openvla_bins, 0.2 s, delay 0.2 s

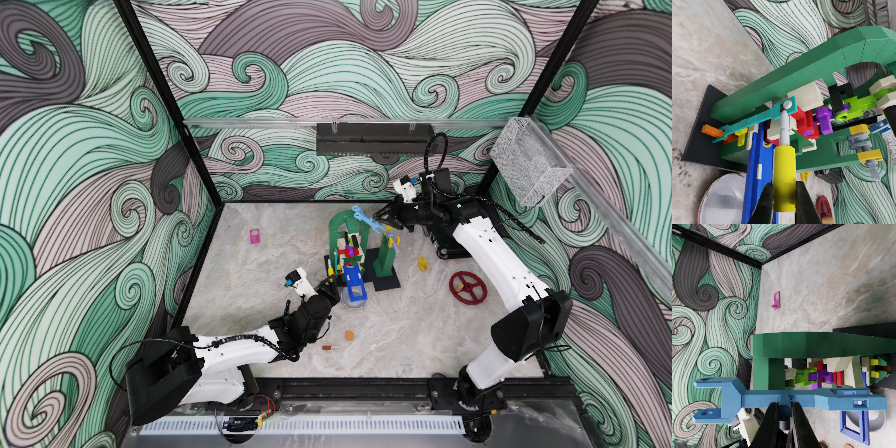R 118 -20 773, -74 6 66, 63 41 66, 10. L -16 164 806, 29 -53 79, 55 -59 -60, 15. Camera 887, 0 -64 -76

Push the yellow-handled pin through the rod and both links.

128 128 128 128 128 128 0 133 128 126 130 134 123 0
